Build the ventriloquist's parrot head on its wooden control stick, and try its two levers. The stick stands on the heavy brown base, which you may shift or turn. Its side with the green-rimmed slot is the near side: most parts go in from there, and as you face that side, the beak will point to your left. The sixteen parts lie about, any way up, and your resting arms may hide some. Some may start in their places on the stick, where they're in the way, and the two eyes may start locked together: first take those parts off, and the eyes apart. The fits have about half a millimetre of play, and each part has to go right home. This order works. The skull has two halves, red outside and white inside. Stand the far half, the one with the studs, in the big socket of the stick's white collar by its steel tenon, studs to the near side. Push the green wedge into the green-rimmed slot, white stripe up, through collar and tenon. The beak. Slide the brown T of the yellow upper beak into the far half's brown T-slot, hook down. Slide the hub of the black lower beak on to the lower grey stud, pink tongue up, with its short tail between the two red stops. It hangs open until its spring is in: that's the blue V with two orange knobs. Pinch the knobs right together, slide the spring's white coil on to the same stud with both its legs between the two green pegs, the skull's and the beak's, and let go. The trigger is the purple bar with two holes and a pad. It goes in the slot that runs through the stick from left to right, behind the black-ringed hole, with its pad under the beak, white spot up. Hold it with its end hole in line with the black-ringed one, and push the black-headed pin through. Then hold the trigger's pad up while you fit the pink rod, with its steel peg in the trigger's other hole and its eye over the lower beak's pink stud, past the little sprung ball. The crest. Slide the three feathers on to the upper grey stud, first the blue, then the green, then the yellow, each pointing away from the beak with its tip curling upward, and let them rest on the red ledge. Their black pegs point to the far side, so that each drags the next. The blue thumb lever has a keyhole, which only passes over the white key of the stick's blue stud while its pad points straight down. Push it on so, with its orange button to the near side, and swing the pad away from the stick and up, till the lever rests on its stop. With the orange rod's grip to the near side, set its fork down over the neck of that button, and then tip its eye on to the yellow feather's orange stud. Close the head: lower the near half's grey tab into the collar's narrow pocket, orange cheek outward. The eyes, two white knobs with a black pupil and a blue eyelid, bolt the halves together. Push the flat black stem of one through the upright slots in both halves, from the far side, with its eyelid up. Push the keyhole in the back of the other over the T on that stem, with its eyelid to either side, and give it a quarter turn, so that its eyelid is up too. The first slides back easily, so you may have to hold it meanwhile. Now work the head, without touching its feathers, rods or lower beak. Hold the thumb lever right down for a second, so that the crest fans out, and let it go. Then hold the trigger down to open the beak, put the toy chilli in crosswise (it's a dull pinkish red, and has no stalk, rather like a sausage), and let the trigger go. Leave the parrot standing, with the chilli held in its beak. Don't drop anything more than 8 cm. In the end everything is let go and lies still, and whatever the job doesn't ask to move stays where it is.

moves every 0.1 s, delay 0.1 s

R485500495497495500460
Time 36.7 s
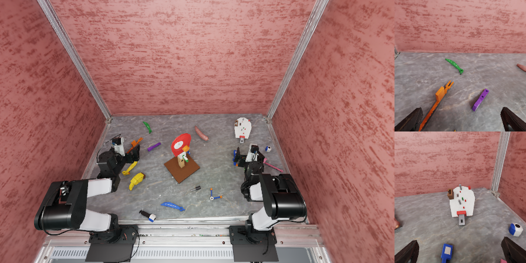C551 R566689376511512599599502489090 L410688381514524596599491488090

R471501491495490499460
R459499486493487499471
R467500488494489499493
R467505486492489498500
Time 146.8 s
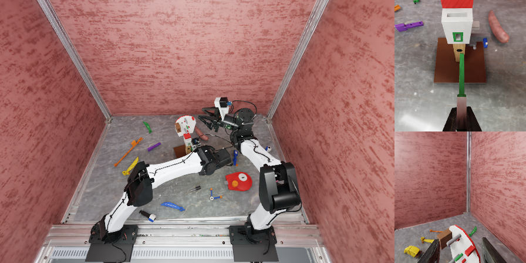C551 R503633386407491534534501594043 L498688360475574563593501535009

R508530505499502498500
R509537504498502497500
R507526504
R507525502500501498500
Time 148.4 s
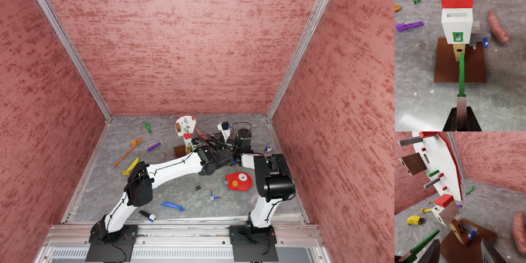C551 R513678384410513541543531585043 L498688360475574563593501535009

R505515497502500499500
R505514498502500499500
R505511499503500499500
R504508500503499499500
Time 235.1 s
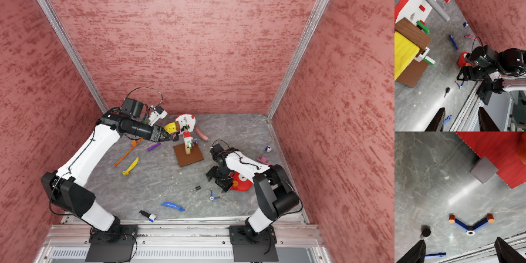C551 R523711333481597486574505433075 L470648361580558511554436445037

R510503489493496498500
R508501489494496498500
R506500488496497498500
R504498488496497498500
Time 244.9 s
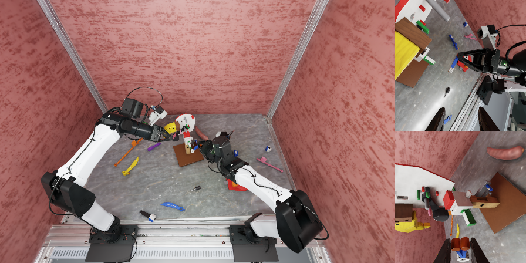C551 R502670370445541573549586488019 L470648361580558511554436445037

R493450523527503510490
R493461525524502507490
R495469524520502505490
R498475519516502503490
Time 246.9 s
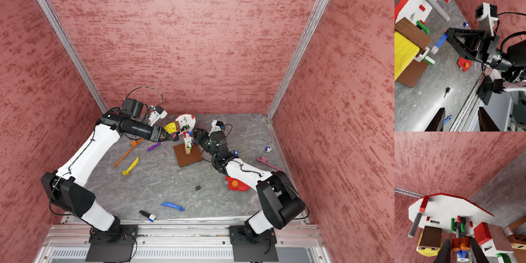C551 R496661385444515582542590512019 L470648361580558511554436445037

R500496498
R500498498
R500498498
R500498498
R500499498
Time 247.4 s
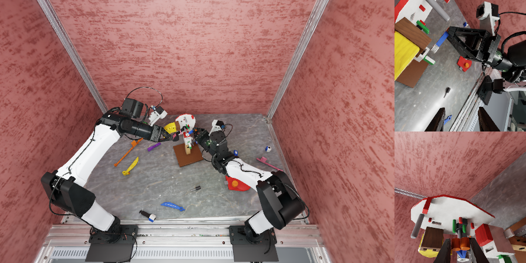C551 R496660385445514582542590513019 L470648361580558511554436445037

hold
R500502499
R499503499
R499503499
R500502499
R500502500
R500503500
R500502499
R500502499
R500502499
R500503499
R497503501
R495503502
R495503503499501499490
R497503506
R498503508
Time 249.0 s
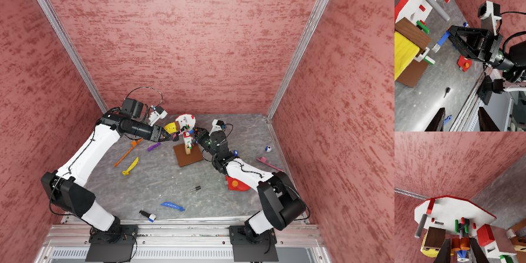C551 R496659385445513582541590513019 L470648361580558511554436445037

R497502508
R497502507
R497503507
R497504506
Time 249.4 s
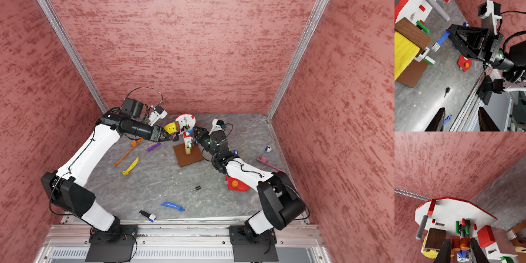C551 R496658386445513583541590513019 L470648361580558511554436445037

R497504506
R497504506
R498504505
R499504503
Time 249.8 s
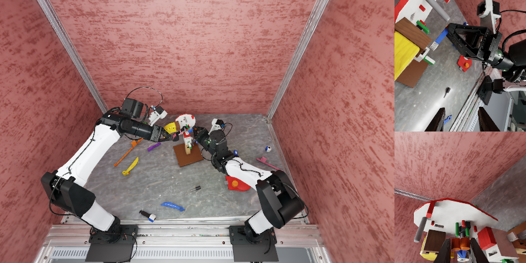C551 R496659386445513583541590513019 L470648361580558511554436445037

R500502501
hold
hold
hold
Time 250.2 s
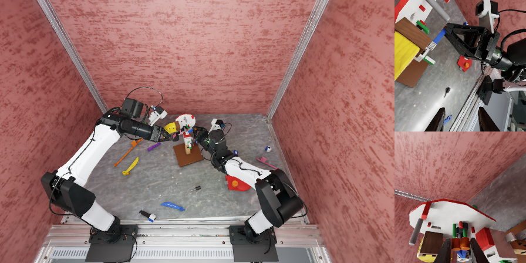C551 R496660387446514583542590512019 L470648361580558511554436445037

hold
R497499498501499501490
R494499497
R494499497
R495499498
R498498501
R501498503
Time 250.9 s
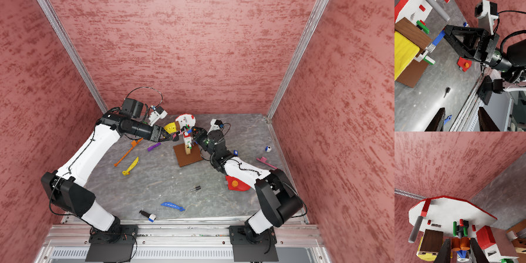C551 R494660387445515582542590512019 L470648361580558511554436445037

R501496503
R501495502
R500495501
R501497501
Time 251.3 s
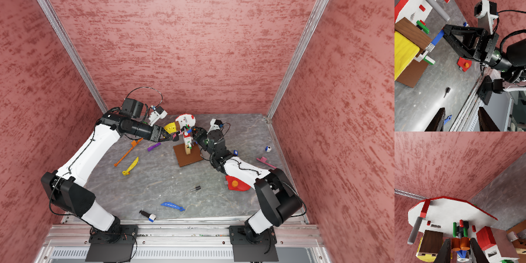C551 R494660387445515582542590512019 L470648361580558511554436445037

R500498500
R499499500
hold
R499498500
R499497500
R500497500
R500497501
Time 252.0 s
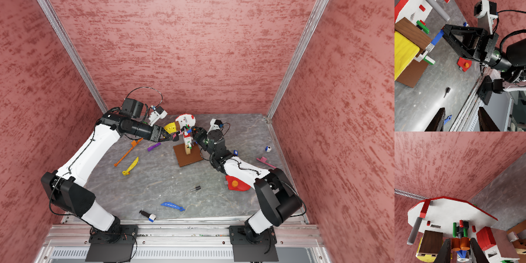C551 R494660387445515582542590512019 L470648361580558511554436445037

R500498501
R501499502
R501499502
R501499502
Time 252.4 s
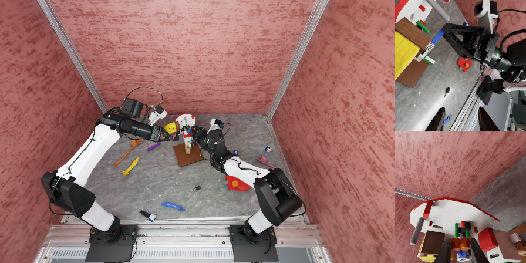C551 R494659387445513582542590513019 L470648361580558511554436445037

hold
R501499501
R501499501
R501499501
R501499501
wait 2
R498500497
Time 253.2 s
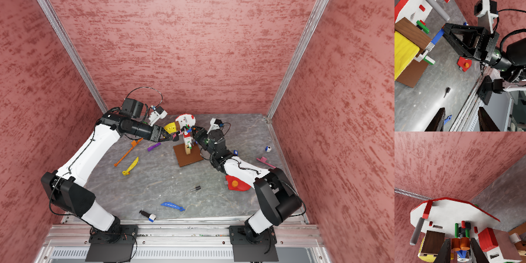C551 R494659387444513582541590513019 L470648361580558511554436445037

R496501495
R496501494
R499501497
R502501499
R502501500
hold
R499501499
R500501499
R500500499
hold
hold
R501501500
R501500500
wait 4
R501500501
hold
R501499502
R501499502
R500499501
hold
hold
R498501497
R496502494
R495502494
R499502496
R501502498
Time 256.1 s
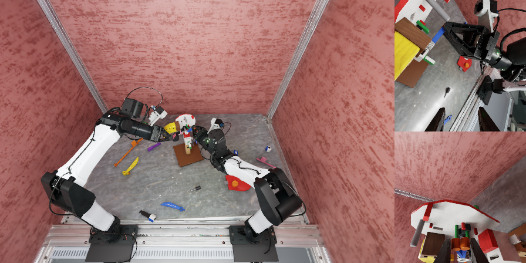C551 R495659388445513582541590513019 L470648361580558511554436445037

R500502498
R500502499
R498501498
R498501498
R498502498
R498502498
R498501498
R498501498
R499501498
R499502498
R499502499
R499501499
hold
hold
R501501501
R501501502
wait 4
R499501504
R498501506
R498500507
R497500508
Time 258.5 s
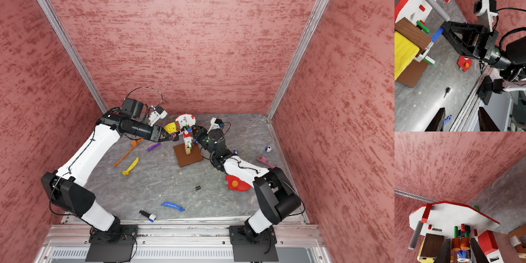C551 R494659389445513582541590513019 L470648361580558511554436445037

R497500508
R497500508
R498500508
R497500508
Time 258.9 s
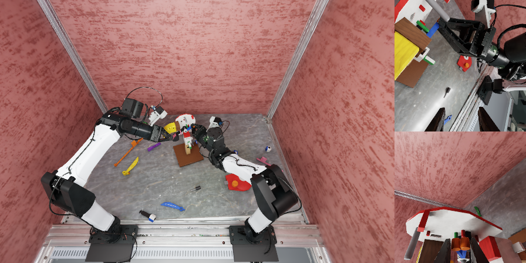C551 R493659391445513583541590513019 L470648361580558511554436445037

R498500507
R498501506
R498501505
R499500504
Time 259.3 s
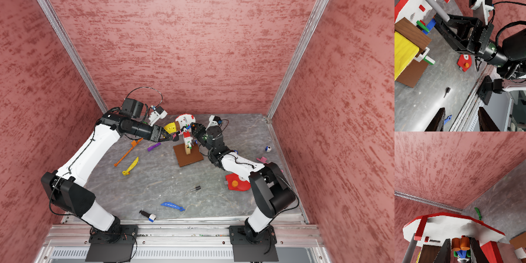C551 R493659393445513583541590513019 L470648361580558511554436445037

R499500503
R499501502
R500501502
R500501502
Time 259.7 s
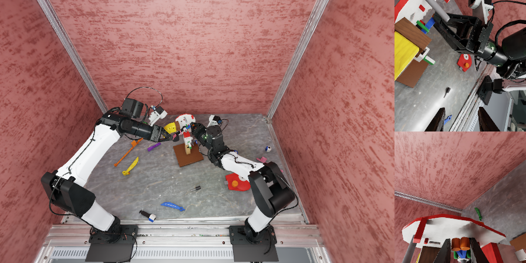C551 R493659393445513583541590513019 L470648361580558511554436445037

hold
hold
hold
hold
hold
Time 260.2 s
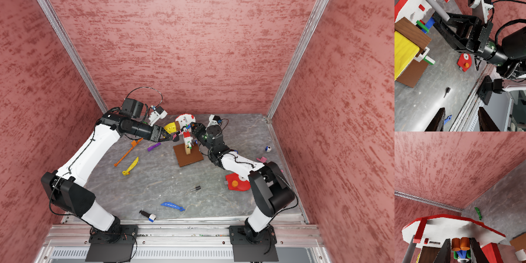C551 R493659393445513582541590513019 L470648361580558511554436445037

hold
R500504501498500507540
R501507500496500513540
R502507500495500514540
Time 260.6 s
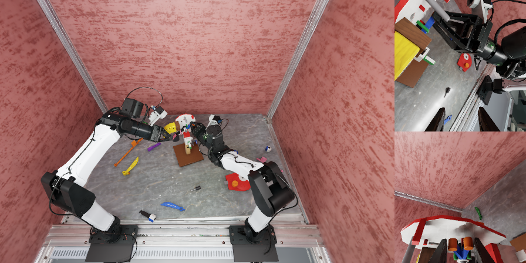C551 R492661394444514582540591511042 L470648361580558511554436445037

R504498498497500518518
R504497497497501520513
R503504496495500520505
R501508495495500518500
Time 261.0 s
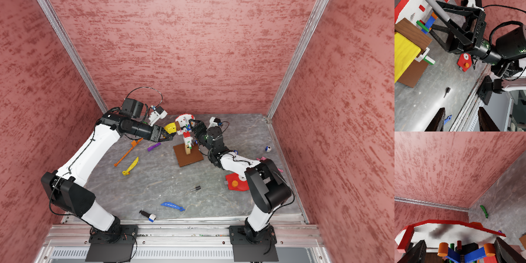C551 R492662395443510582528596508074 L470648361580558511554436445037

R501508495495500515500
R501506495497500511500
R501503495498500507500
R502504494498500504500
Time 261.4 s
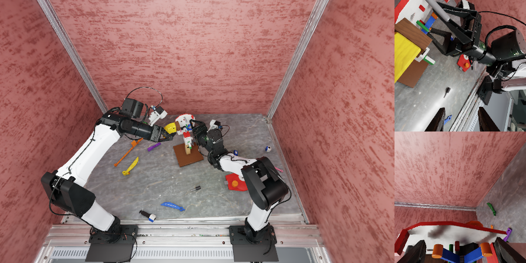C551 R492663395443505582515599504074 L470648361580558511554436445037

R502505494498500503500
R502507494
R502507494
R502506495
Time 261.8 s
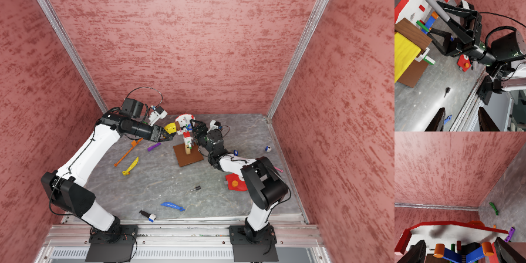C551 R492663394443504582511599503074 L470648361580558511554436445037

R501501497
R500497498
R500496499
R500497499
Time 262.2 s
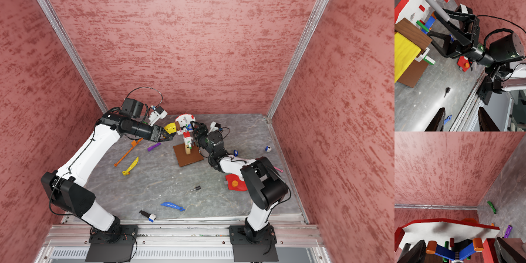C551 R493665394443505582511599501074 L470648361580558511554436445037

R501497499
R500497499
R500497499
R500497499
R501497500
R501497500
R500498500
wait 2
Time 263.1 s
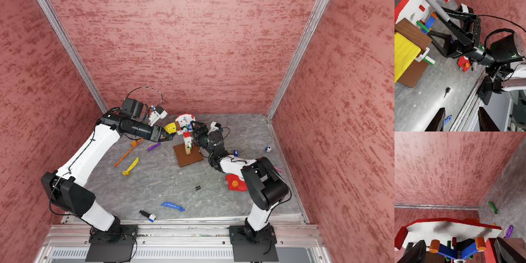C551 R493664394443504582510599502074 L470648361580558511554436445037

hold
R506500493 L488509503501500504492
R510499485 L477519507502500508492
R514499478 L467527510503500512495
R511497482 L469528509502500511500
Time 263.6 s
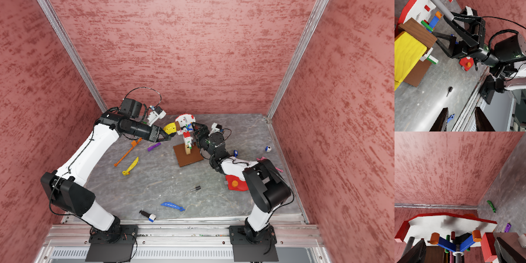C551 R494664391443505582511599501074 L467649362579560512555439444029

R506499491 L469533509502501513500
R502502498 L468535510503502514500
R500504501 L464538513504503515500
R501504501 L471531510503502513500
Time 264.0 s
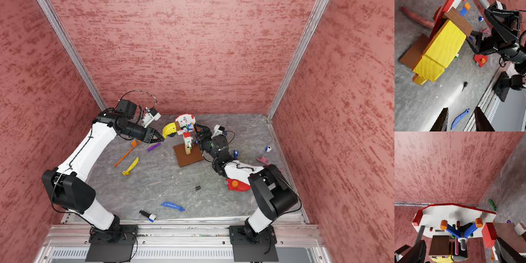C551 R496663387443504582510599502074 L458656366572567515561447441029

R501504501 L472531511503503513500
R501504501 L471531512505503513500
R501504501 L466535516506503515500
R500503501 L471531514504502513500
